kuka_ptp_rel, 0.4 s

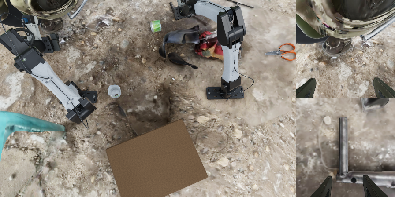R joints 26 125 94 -28 5 7, 487 -180 44, 49 14 -86, 30 -95 2, 51. L joints 42 40 65 -68 33 25, 189 448 295, 82 1 -57, 3 -100 3, 92. Camera -297 23 1026, 26 0 -96, -3 -100 -1

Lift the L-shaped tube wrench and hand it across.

R: PTP_REL {A1 -0.07, A2 -0.15, A3 -0.23, A4 -0.01, A5 -0.19, A6 0.04}
R: GRIP(50.4)
